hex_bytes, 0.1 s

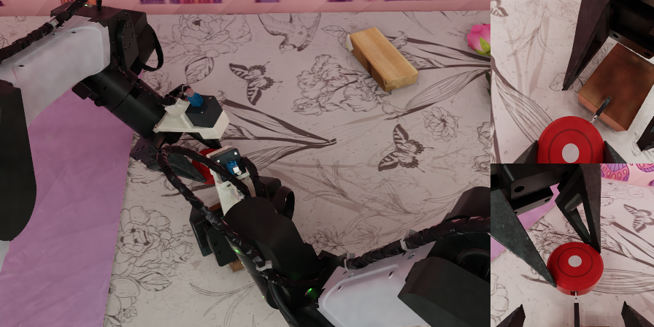R -55 645 353, -42 39 82, 89 0 45, 77. L -79 637 399, 67 68 -30, -42 1 -91, 50. Camera 703, -4 85 53, 100 4 0

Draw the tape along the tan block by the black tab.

8008008008008008002C4800800800800800800E71
